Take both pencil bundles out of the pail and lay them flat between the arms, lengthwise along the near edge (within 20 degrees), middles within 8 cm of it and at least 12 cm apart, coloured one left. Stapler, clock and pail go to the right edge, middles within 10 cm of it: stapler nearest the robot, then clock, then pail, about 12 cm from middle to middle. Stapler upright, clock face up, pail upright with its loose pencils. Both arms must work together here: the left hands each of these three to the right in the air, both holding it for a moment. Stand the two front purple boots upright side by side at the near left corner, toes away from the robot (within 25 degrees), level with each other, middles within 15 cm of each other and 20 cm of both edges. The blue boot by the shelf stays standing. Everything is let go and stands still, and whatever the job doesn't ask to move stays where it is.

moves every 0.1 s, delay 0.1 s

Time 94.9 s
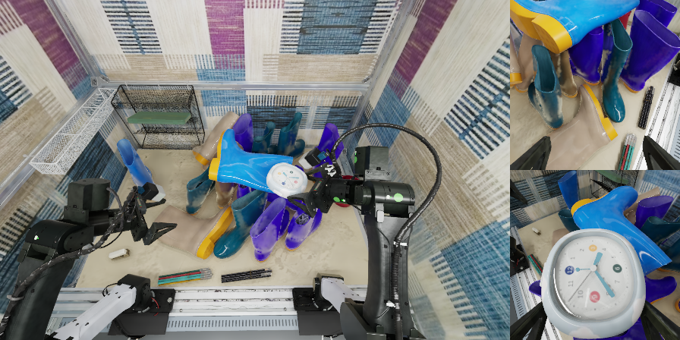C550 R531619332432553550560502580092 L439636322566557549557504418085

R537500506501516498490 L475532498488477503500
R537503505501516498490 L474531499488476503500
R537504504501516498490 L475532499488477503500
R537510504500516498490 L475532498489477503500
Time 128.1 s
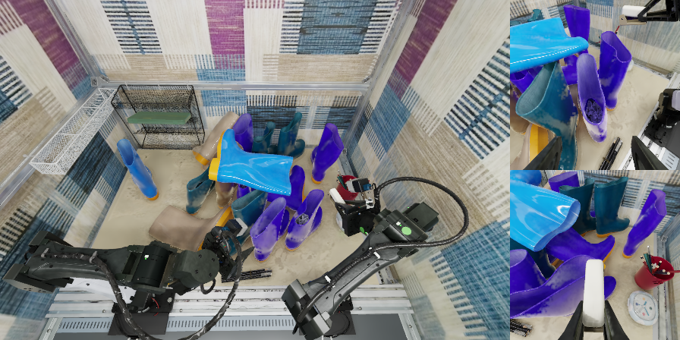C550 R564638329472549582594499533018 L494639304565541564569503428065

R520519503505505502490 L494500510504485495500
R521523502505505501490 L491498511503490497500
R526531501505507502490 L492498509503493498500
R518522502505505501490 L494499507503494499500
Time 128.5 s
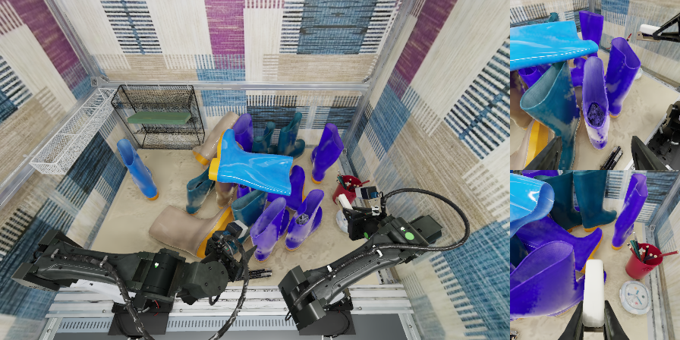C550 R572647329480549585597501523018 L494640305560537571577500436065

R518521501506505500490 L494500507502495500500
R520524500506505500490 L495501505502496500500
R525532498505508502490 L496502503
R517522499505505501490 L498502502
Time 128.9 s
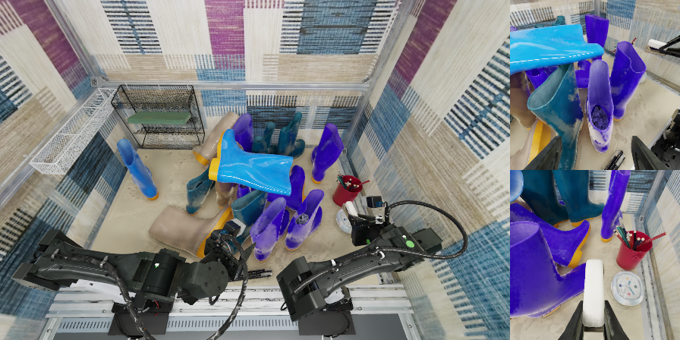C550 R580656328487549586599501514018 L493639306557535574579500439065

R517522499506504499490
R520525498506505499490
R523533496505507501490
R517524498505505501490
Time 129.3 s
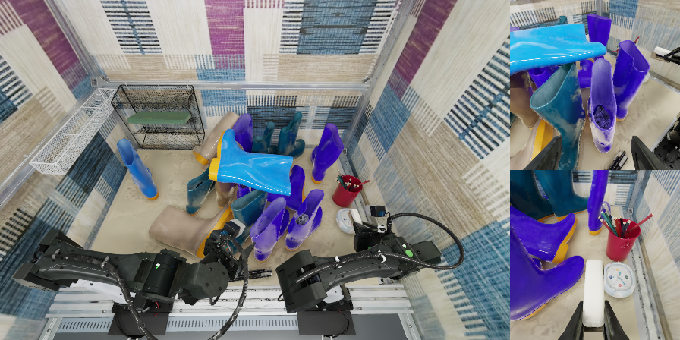C550 R586665326495549587600500505018 L493640306556534575580501440065

R517524498505504500490
R519527496505505500490
R521534494505507501490
R516526496505505501490
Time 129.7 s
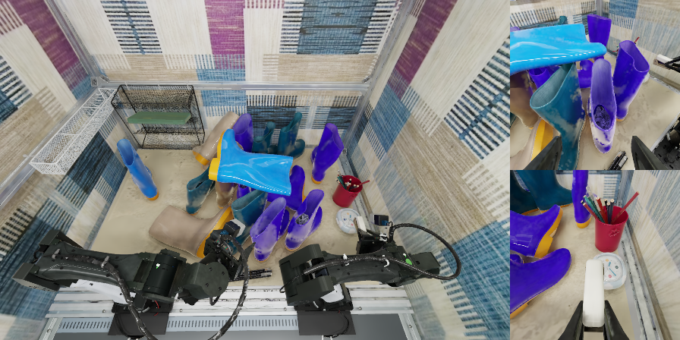C550 R593675324502549587600500497018 L493640306556534575580501440065

R515525496505504499490
R517528495505505499490
R518535494505506500490
R514540496505504500490
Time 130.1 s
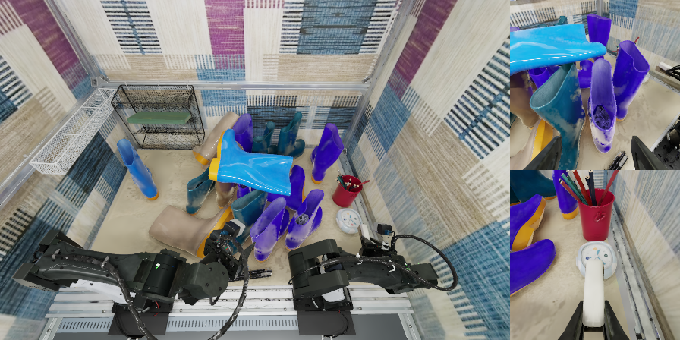C550 R599685321508549587600500490018 L493640306556534575580501440065

R510540498505503499490
R506530500505501498490
R504525501505501498490
R503521501505500498490
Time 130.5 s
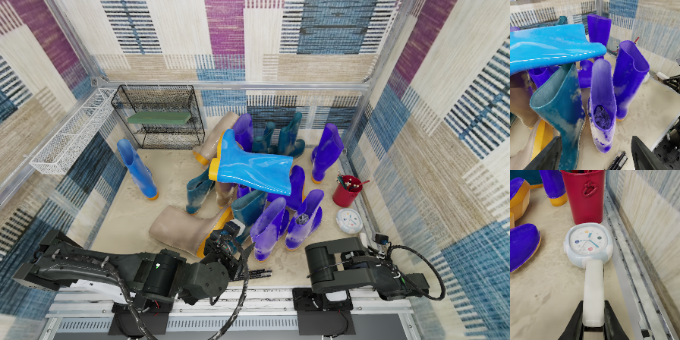C550 R602698320511549586599502487018 L493640306556534575580501440065

R499522501505500500490
R497520502505500500490
R496513502505499500490
R496510502505499500490
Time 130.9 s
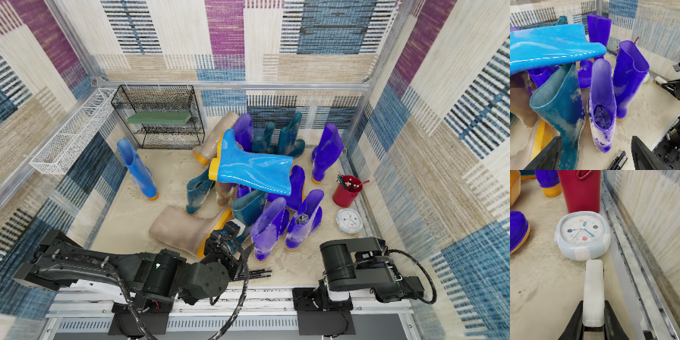C550 R603705319512549586599500486018 L493640306557534575580501439065

R495508502505499501490
R493508502505499502490
R491508502505499502490
R491508502505499503490
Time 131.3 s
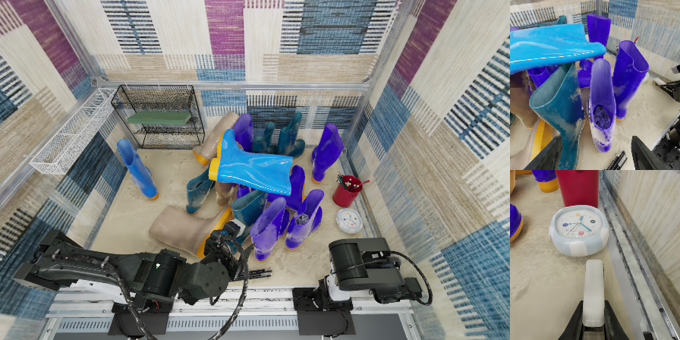C550 R604708319513549586599498486018 L493640306557534575579501439065

R491509502505499503490
R491507502505499503490
R490503503505499503490
R490502502504499503490
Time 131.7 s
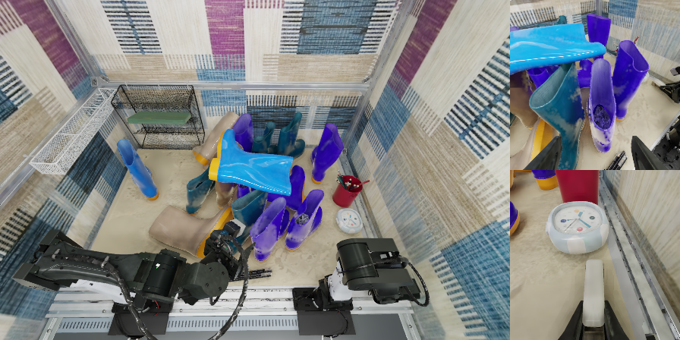C550 R604710320513548587599497486018 L493640306557534575579501439065

R489502501503499504490
R489502501503499505490
R488502501503499505490
R489502501503499505490
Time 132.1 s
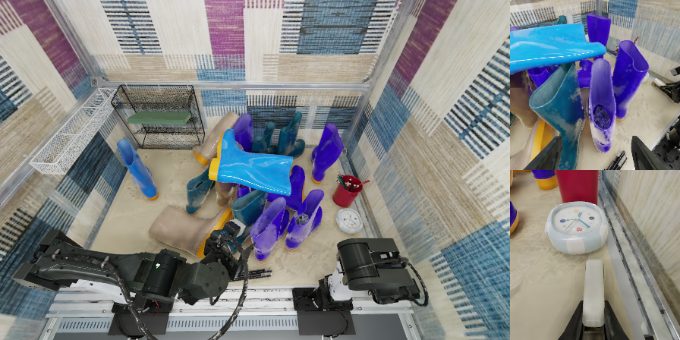C550 R604710320514547587599497486018 L493640306557534575579501439065

R491502501503500504490
R495501501
R497501500
hold
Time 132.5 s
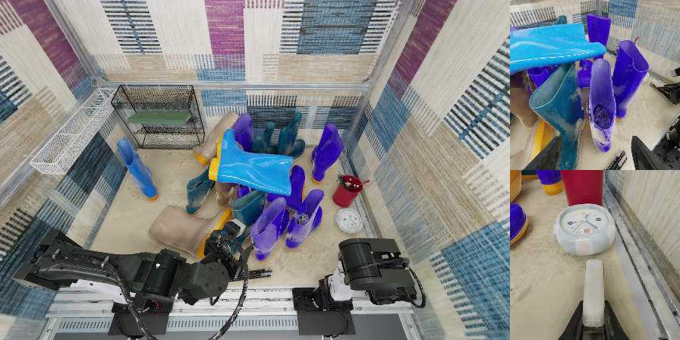C550 R602711320511545589599501487018 L493640306557534575579501439065

hold
hold
R501501500499500500528 L506512504505500496500
R501501500499500500528 L513524508510500493500
R501501500499500500520 L512527508511500493500
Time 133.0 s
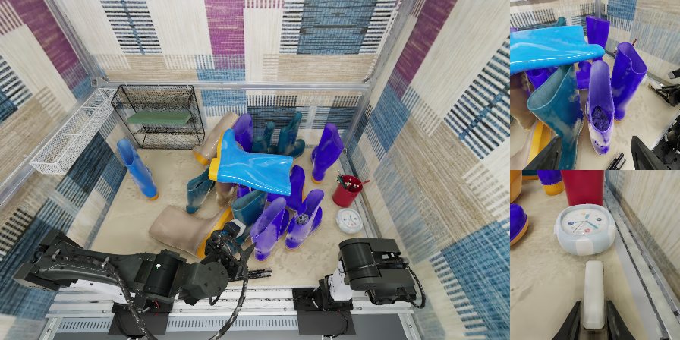C550 R601711320511545589599501487035 L494641306558532575579500439065

L517523515511499493500
L522513521510499491500
L525512527507499493500
L525513527504500496500
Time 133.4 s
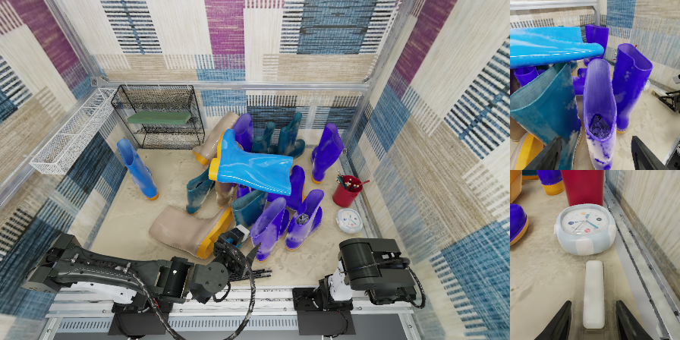C550 R601711320511545589599501487044 L498649311559521578579501439065

R500494493 L524508523502502497500
R499488486 L522507520501502498500
R499478482 L521506517
R496473484 L520504515
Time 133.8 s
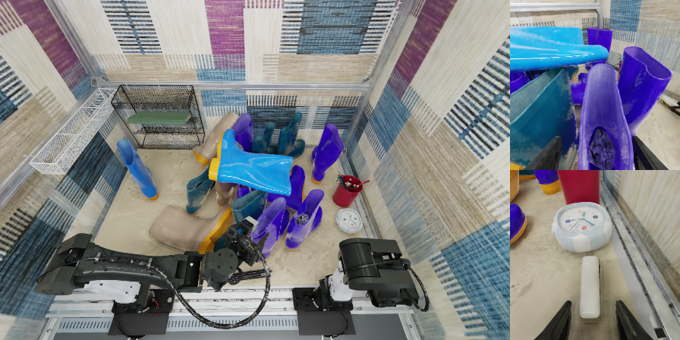C550 R603710317513546588599502484044 L504652319559519579580501440065

R491475489501496499500 L516503512
R487477494501496501500 L511503507
R487479497502497501500 L508504503
R490480498502498500500 L506505501
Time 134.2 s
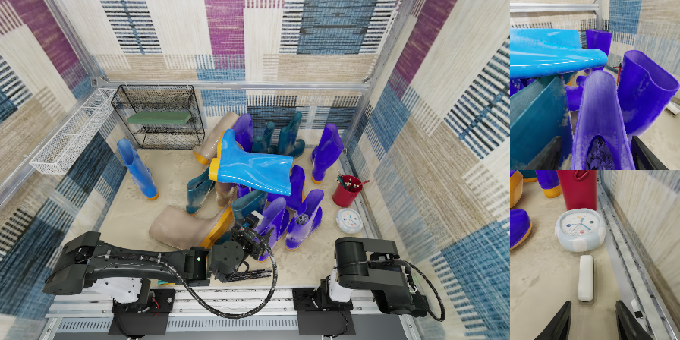C550 R603703313513547588599501485044 L507652322560518578580500440065

R494482497 L505505501
R496484498 L504506502
R497484498 L504506502
R497484498 L504505502
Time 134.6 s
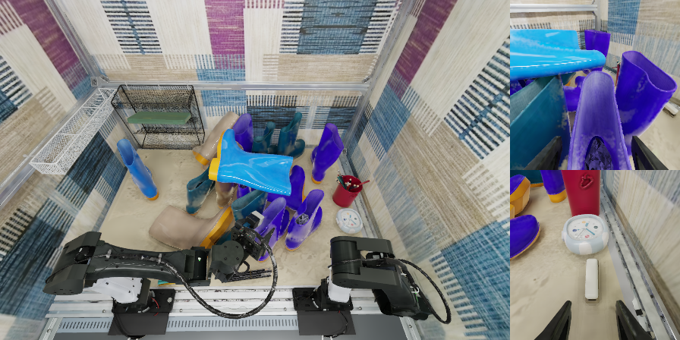C550 R601700312512546588599502486044 L508652322560518578579500439065

R498484498 L502503501
R498487499
R498490500 L500499500501500500460
R498492500 L500499500500500500460
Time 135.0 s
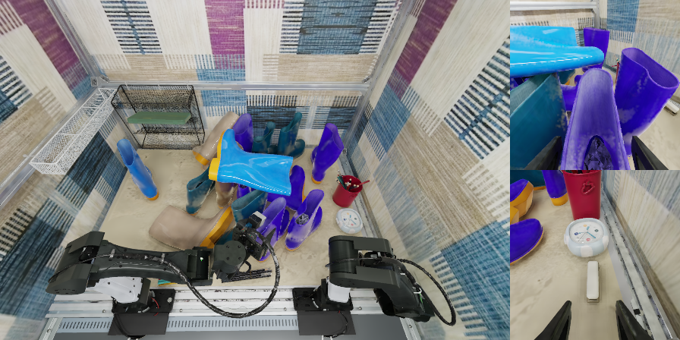C550 R601697311511546588599502486044 L509653322560518578579501439056

R500493500 L500500500500500500460
R501493499 L499500500500500500460
R501493499 L499500500500500500460
R500494500 L499500500500500500460
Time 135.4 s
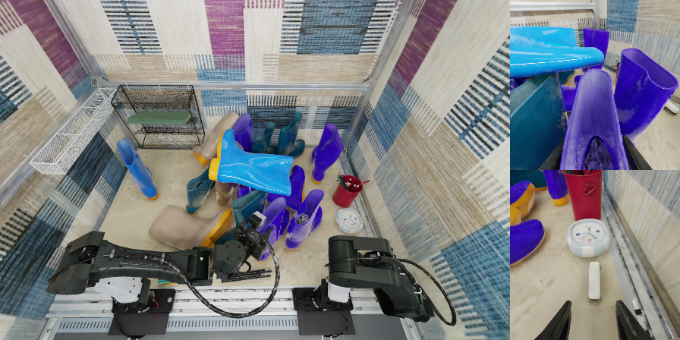C550 R601696311511546588599502487044 L509653322560518578579501439047

R499496501
R499498501
hold
hold
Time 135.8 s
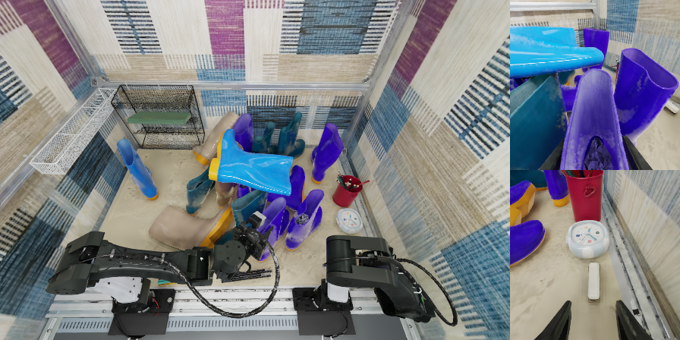C550 R601695311511546588599500487044 L509653322560518578579501439047

hold
L498486496
L496473492499500501490
L492463483494500505490
L486454477490499507490
L485459480491498504490
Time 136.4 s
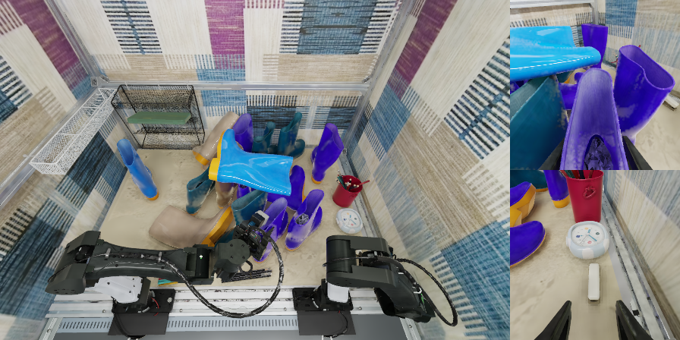C550 R601695311512545588599500487044 L509651321560525576578505438047

L485466488495497498490
L486475498498496495490
L489476501500496493490
L492474502501496492490
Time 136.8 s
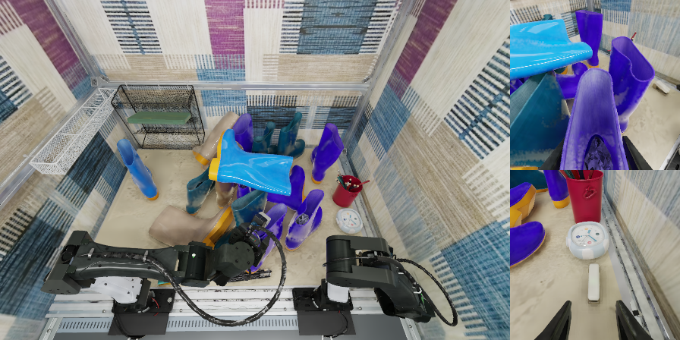C550 R601695311512545589599500487044 L507648316558535573577506436047

L493474501502497492490
L494474502502497492490
L496475503502496492490
L498477503502497492490
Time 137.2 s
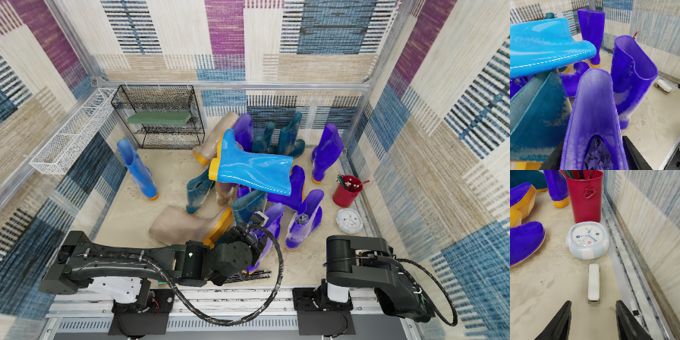C550 R601695311512545589599500487044 L506647316558535574577506437047

L500482502502497493490
L501489501501498495490
L502495500501499497490
L503497500
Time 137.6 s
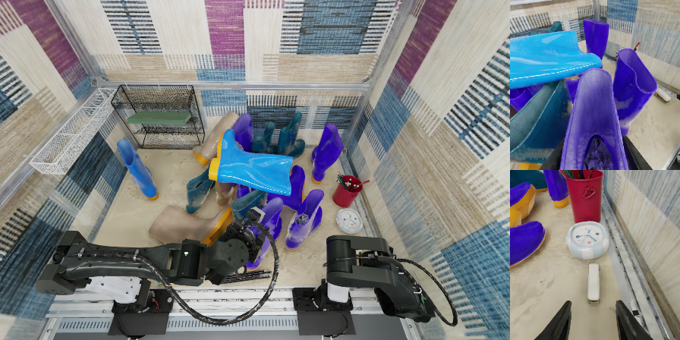C550 R601695311512545588599500487044 L505642316557531576579503439047

L503499500
L503500499
L503502499
L503502499
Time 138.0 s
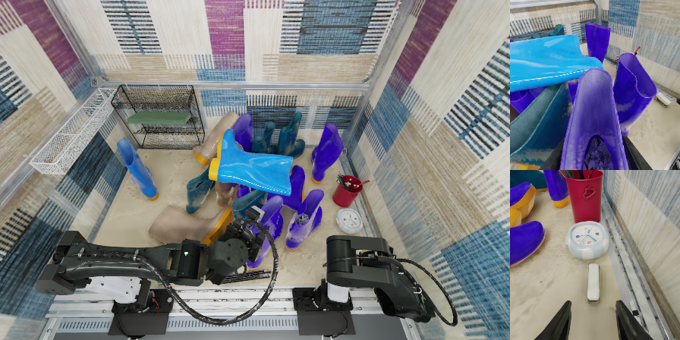C550 R601695311512545588599500487044 L505641317557530577580502440047

L502503499
L502503499
L502503499
L492497490496508502490
L481491482493515503490
L480490481493516503490
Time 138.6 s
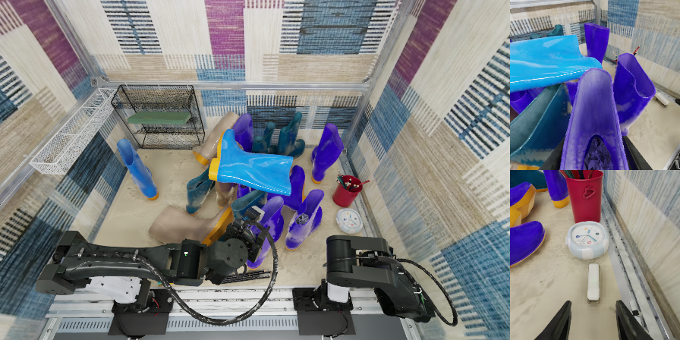C550 R601695311512545588599500487044 L505640316559531575578501438047

L473486478492519504490
L473489476492522507490
L477491478492527509490
L480488481493529509490
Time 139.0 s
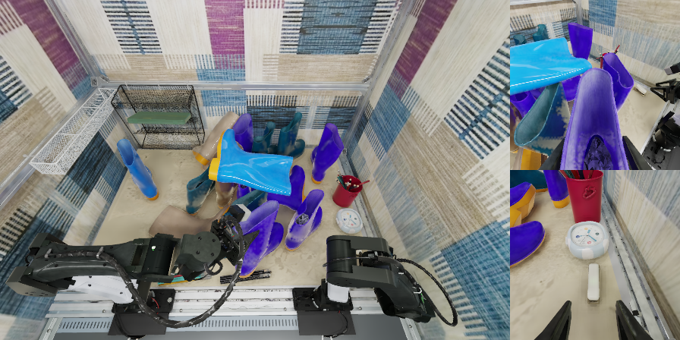C550 R601695311512545588599500487044 L497633310571534562566497425047

L477482487494528508490
L473477487495528508490
L467480482495523508490
L462486477495519508490
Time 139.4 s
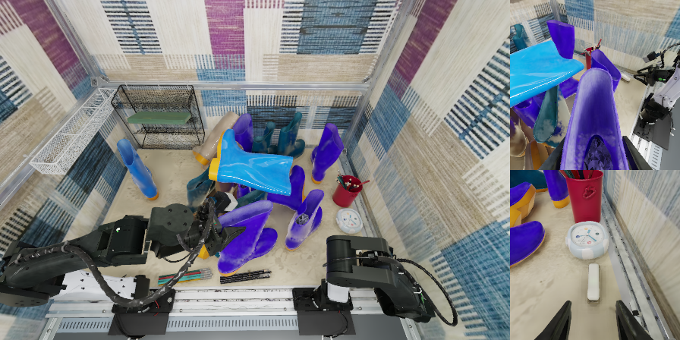C550 R601695311512545588599500487044 L489624311580540545551496414047

L459493474495515508490
L469503478495511508490
L468505483495507508490
L466503488495503508490
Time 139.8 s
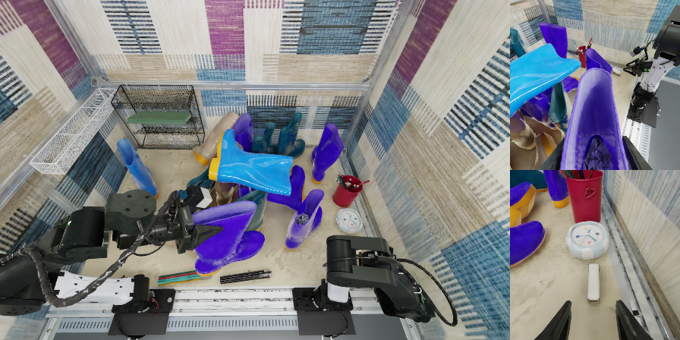C550 R601695311512545589599500487044 L477617306582543537542497409047

L460499490495501508490
L466499491496501506490
L465497495496498506490
L466498499495496507490
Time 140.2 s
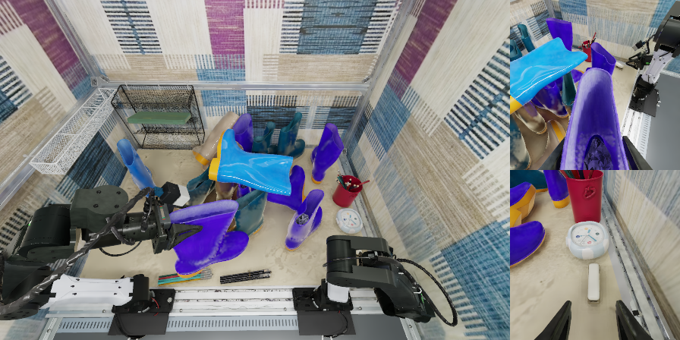C550 R601695311512545589599500487044 L466612305580546538544498410047

L464497504495493509490
L473502503495495508490
L474507507494491509490
L473511512493487509490
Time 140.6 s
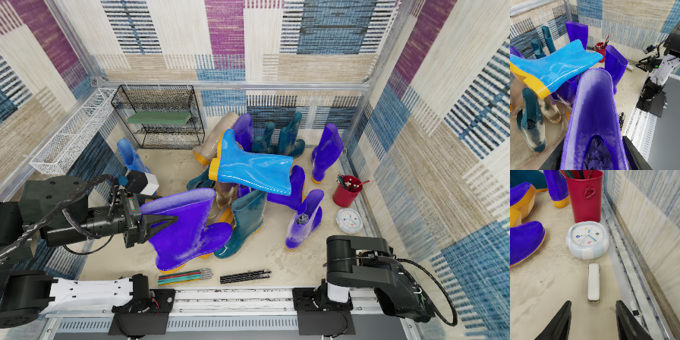C550 R601695311512545589599500487044 L453605307576545546552499415047

L477513512493488508490
L476515517492484506490
L477517518491482505490
L474518518489479502490
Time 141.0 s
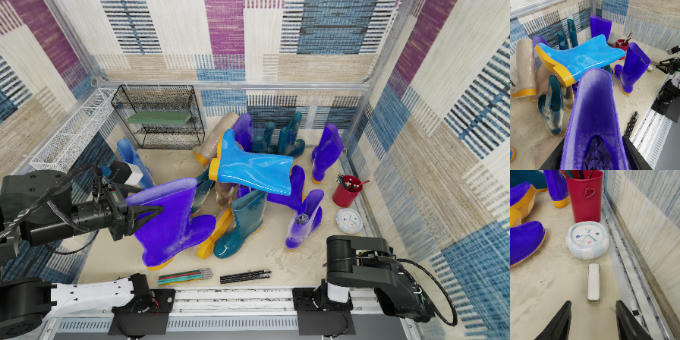C550 R601695311512545589599500487044 L443604313565548559567500426047

L473517516488478500490
L470517515489477500490
L467517512490477501490
L466511514493478502490
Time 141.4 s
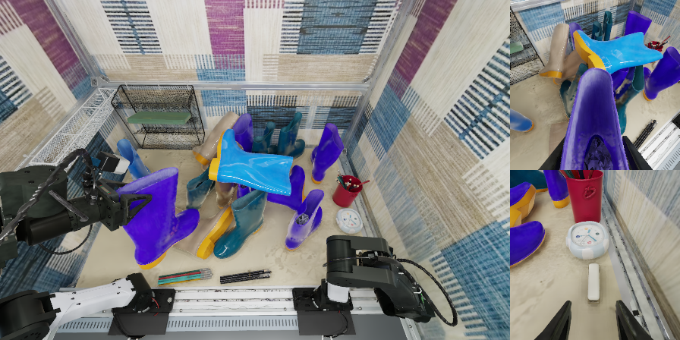C550 R601695311512545589599500487044 L433605320547551572584497447047

L465506517496479504490
L477505513497486504490
L481504514497488503490
L480505517496487502490
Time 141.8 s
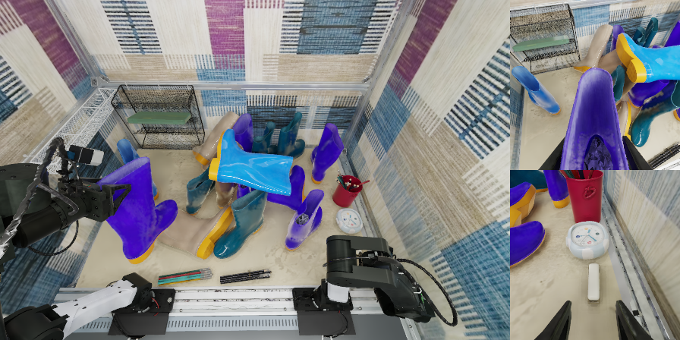C550 R601695311512545589599500487044 L419603323525549583596500472047

L485506516495489501490
L481511514495488501490
L478515511494487499490
L469521511493483497490
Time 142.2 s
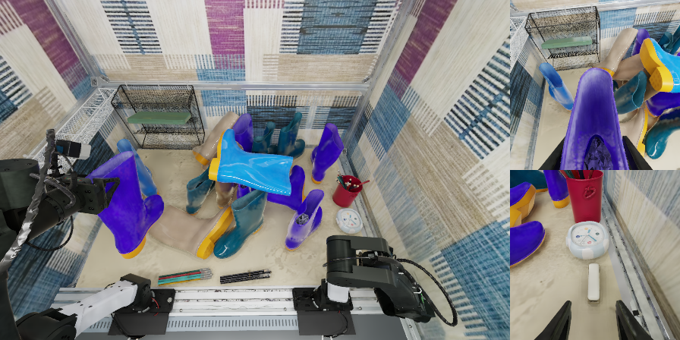C550 R601695311512545589599500487044 L410602326508549587599502490047

L467525513493484498490
L474528514494491498490
L480528516496498497490
L483527516499503497490
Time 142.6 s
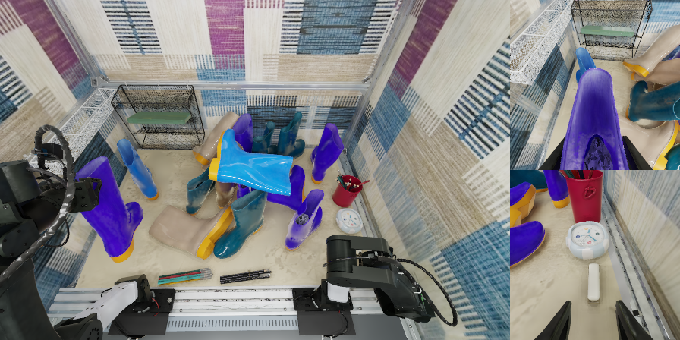C550 R601695311512545589599500487044 L396607327483553583598503518047

L485525515502506497490
L486526514504509497490
L486527514505511497490
L485529513506513497490
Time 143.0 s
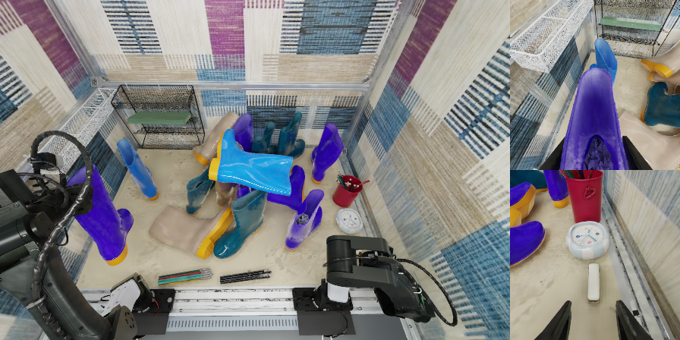C550 R601695311512545589599500487044 L385615327474554580596504528047

L484531512508514498490
L493522512508515497490
L494521510510515498490
L492521508511515498490
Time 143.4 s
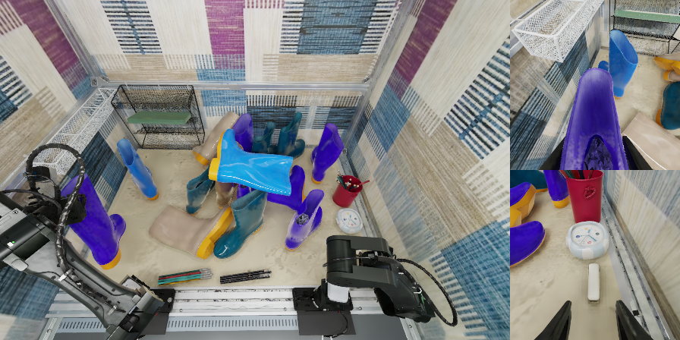C550 R601695311512545589599500487044 L376624326472553580595505530047

L490524507512514496490
L486526506512513496490
L485524507515514497490
L484522507516514496490
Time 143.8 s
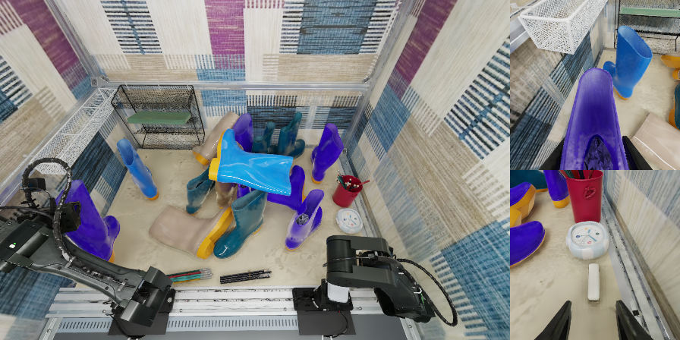C550 R601695311512545589599500487044 L368632325471549582595507529047

L489516507516514496490
L492509510516515496490
L496504512516515496490
L500502513516514495490
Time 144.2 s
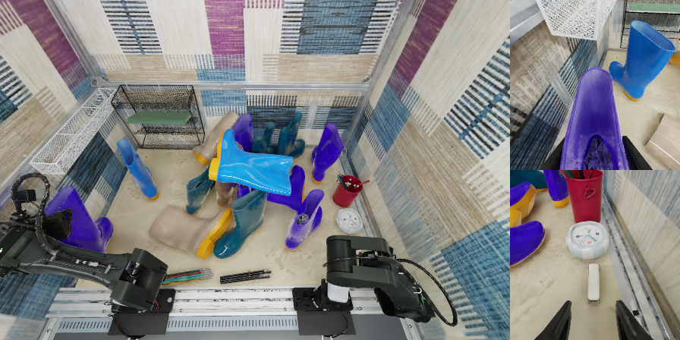C550 R601695311512545589599500487044 L358638324473545585596507527047

L502501512516513494490
L505502511515512492490
L506502510515511491490
L508503509514511491490
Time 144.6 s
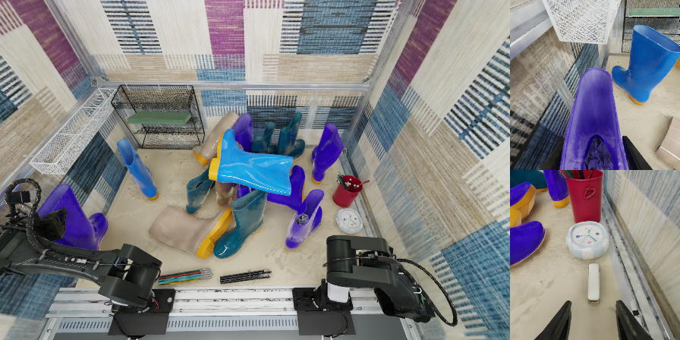C550 R601695311512545589599500487044 L353639325474541588597509524047

L508503509514511490490
L508503509514511490490
L510503508514511490490
L513502508513511490490
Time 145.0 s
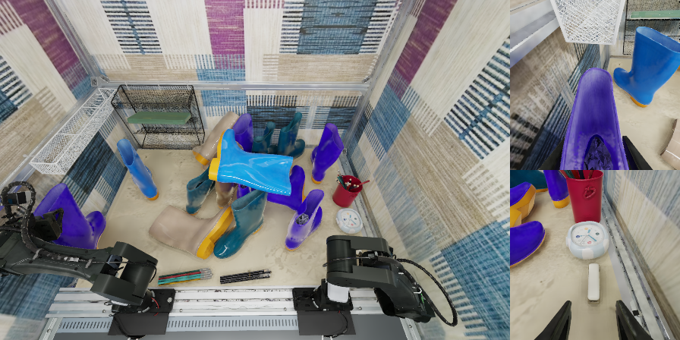C550 R601695311512545589599500487044 L350640326475539589597509524047

L516501508512510490490
L518501508512510490490
L518500508512510490490
L518500508512510490490
